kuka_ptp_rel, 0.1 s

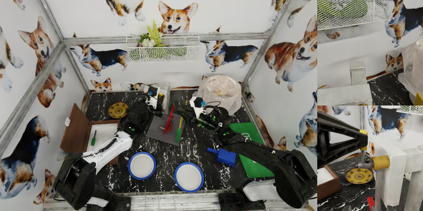R joints 27 78 42 36 -24 -2, 347 -46 282, 62 79 -2, 79 -62 2, 31. L joints -34 83 55 26 -4 0, 399 52 316, 87 -50 -5, -50 -87 0, 19. Camera -128 69 894, 63 -1 -77, -3 -100 -1

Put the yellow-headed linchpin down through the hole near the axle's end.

R: GRIP(30.6)
L: PTP_REL {A1 0.00, A2 -0.10, A3 0.16, A4 -0.49, A5 0.01, A6 -0.05}
L: GRIP(0.0)
